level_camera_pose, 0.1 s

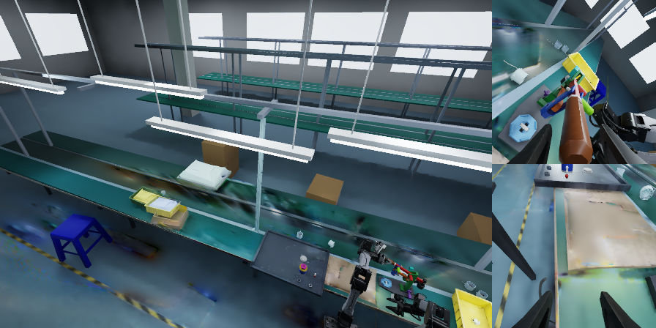R 990 1679 823, -70 49 51, 52 -14 85, 53. L 1016 1484 1018, 94 27 -22, 2 -68 -74, 53. Camera 1754, 0 54 84, 100 0 0
R747920456430549551552486585053 L754871504594527478502432426053

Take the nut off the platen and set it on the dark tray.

R747920456430549551552486585054 L753869507595525480501435424054
